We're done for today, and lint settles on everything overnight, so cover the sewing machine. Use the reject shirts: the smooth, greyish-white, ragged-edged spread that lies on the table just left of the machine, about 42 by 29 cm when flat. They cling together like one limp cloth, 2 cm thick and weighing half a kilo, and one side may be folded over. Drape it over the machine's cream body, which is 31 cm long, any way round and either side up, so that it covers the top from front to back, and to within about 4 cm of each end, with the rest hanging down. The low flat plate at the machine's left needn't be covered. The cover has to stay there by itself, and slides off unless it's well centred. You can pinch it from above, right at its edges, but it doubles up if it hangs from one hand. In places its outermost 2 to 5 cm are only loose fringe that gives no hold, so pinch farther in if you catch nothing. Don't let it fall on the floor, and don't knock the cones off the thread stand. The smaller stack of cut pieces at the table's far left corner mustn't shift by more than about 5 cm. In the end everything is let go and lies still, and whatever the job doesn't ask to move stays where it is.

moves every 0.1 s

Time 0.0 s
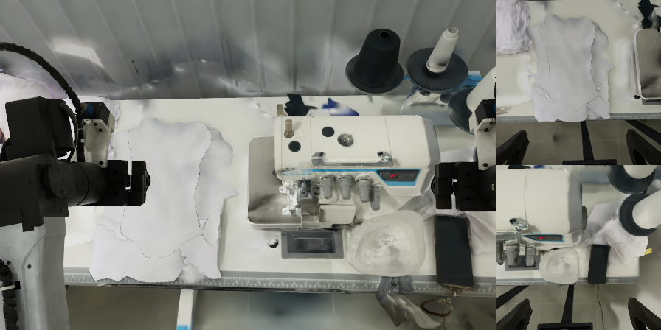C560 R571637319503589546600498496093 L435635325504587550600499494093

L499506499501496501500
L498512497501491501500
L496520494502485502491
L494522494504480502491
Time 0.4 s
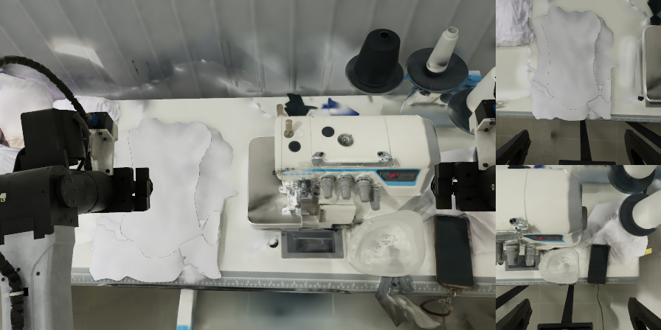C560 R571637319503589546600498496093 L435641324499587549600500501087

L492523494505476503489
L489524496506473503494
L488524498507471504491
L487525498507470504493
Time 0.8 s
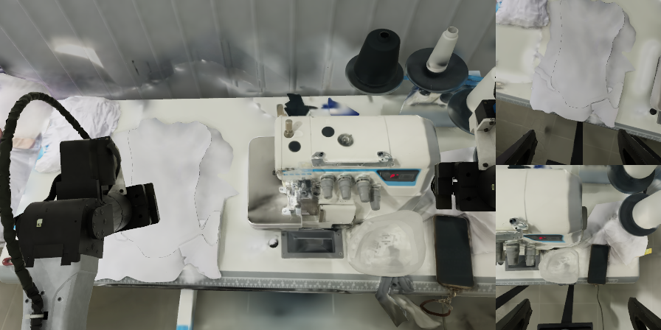C560 R571637319503589546600498496093 L434651320485586548597504523075

L486524497508469504490
L485524496508469504493
L485524495508468505491
L485524495508469505494
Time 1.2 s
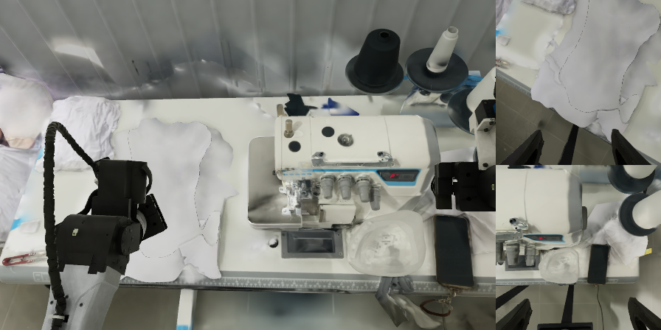C560 R571637319503589546600498496093 L432661318469584545588507547064

L485524494508469505491
L485524493508468505493
L486525492508468505490
L486527491507469506494
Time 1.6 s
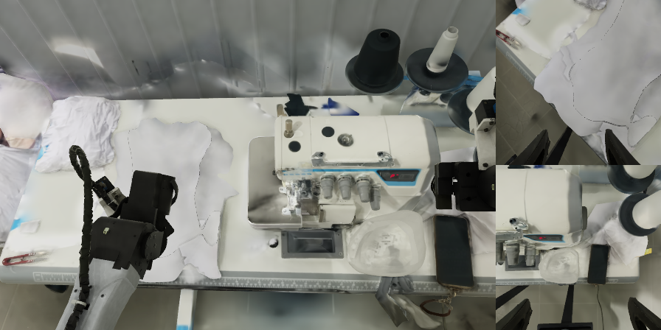C560 R571637319503589546600498496093 L430671316455581538572507570052

L485528490506469506491
L485528489506469506494
L486527489506470506490
L487528488506470507493
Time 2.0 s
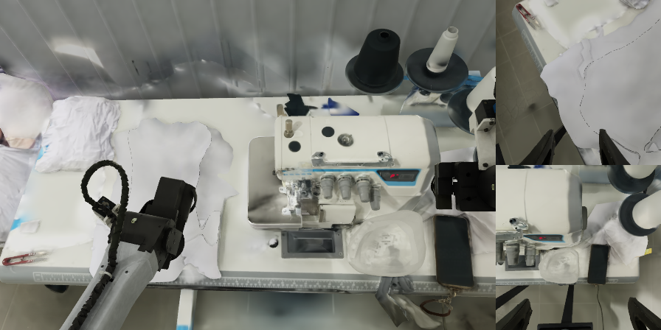C560 R571637319503589546600498496093 L428681314444578527549506587041

L488527487506471507490
L488526487505473507494
L489517489504479506500
L490513489504482506494
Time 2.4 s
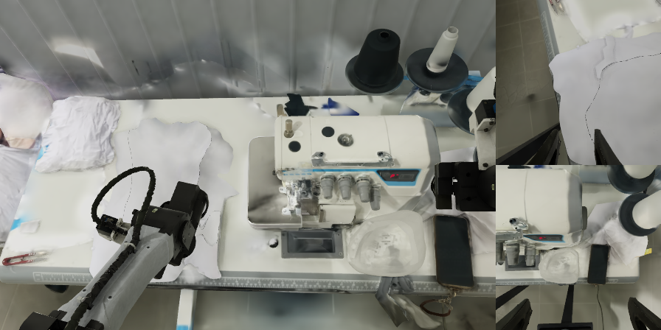C560 R571637319503589546600498496093 L426690312437576515527503596033

L491511490503484506494
L491512488501486507500
L491510488499488506500
L492506489499491506500
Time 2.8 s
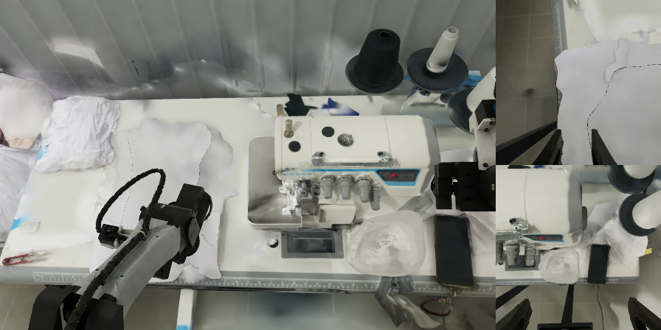C560 R571637319503589546600498496093 L425694311434574509514500599029

L492504489499492506500
L492505489498493506500
L491506488497492506500
L491507487496492506500
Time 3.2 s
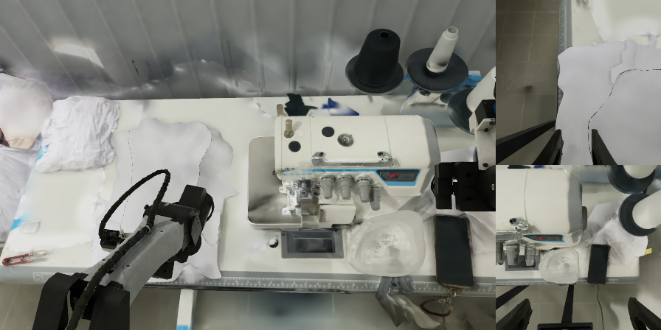C560 R571637319503589546600498496093 L425697311433574506507498600029

L492504488496494506500
L493500489496497505500
L493498490496498505500
L493497490496499505500
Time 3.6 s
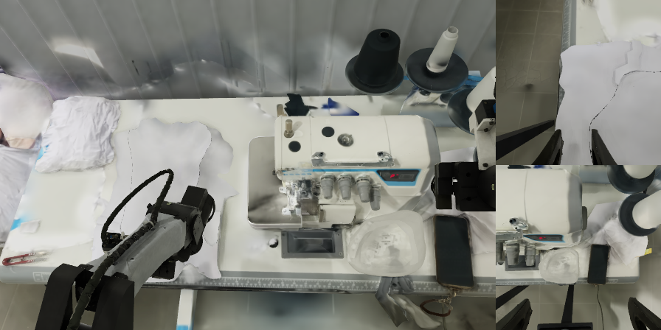C560 R571637319503589546600498496093 L425698311432574504503497600029

L493497490495500505500
L493497490495500505500
L494497490495500504500
L495498491495500503500
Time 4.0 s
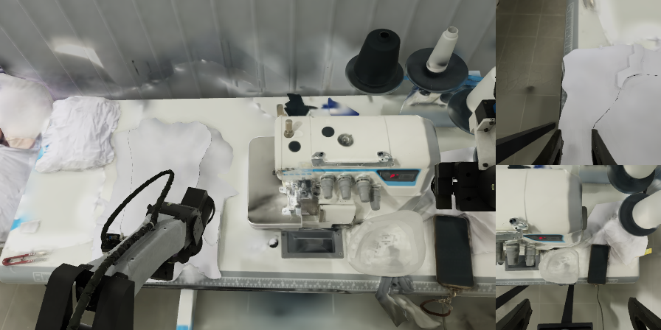C560 R571637319503589546600498496093 L424697309430572503503498600029

L497499493496500502500
L498500496
L499500498
hold
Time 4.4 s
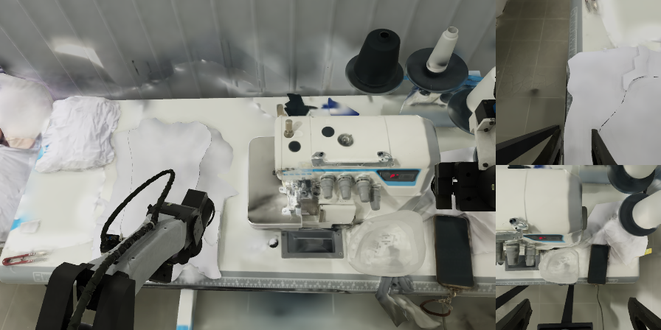C560 R571637319503589546600498496093 L423697308429571501503501600029

hold
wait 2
L500508497
L499516493
L499522493501501500500
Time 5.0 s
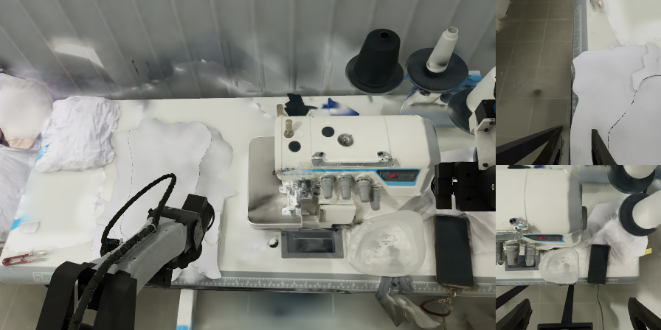C560 R571637319503589546600498496093 L422700305429570499503504600029

L501521498
L502518504504501499500
L503512508505501499500
L503511509505501499500
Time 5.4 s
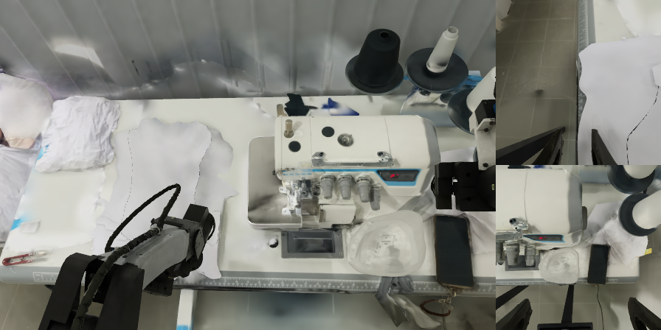C560 R571637319503589546600498496093 L422705303429570499503505600029

L503510508505501499500
L503510507504501499500
L503510507503501499500
L503510507503501499500
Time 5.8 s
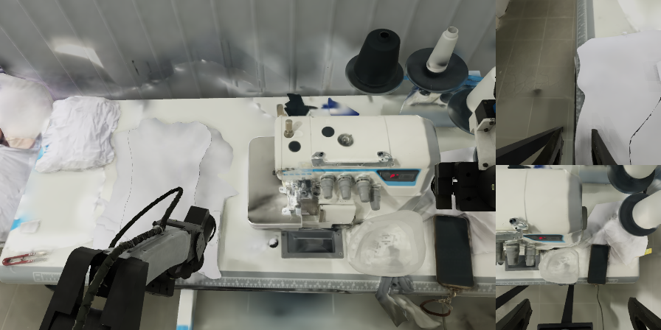C560 R571637319503589546600498496093 L422708304429570500503504600029

L503509506503501499500
L503506506503501499500
L503504506503501499500
L503503506503501499500
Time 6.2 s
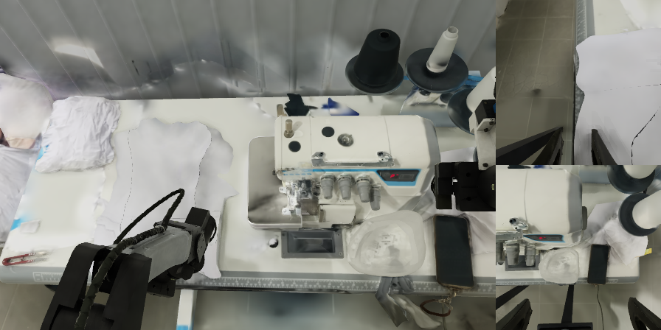C560 R571637319503589546600498496093 L422709304429570500503504600029

L503503506503501499500
L503503506503501499500
L503503506503501499500
L502503505
L502502505
L502502505502500499471
